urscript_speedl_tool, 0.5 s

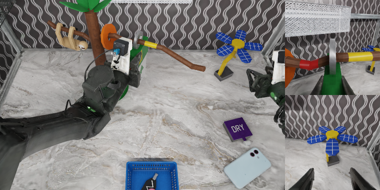R 376 522 458, -17 24 96, 98 0 17, 61. L -20 459 466, 40 -4 91, 92 1 -40, 27. Camera 714, 1 82 57, 100 -1 0

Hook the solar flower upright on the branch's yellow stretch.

speedl(in_tool([0.000, 0.000, 0.000, 0.00, 0.00, 0.00]), a=5) # right
rq_move(84) # right
speedl(in_tool([-0.016, -0.039, -0.004, 0.04, -0.08, 0.01]), a=5) # left
rq_move(255) # left
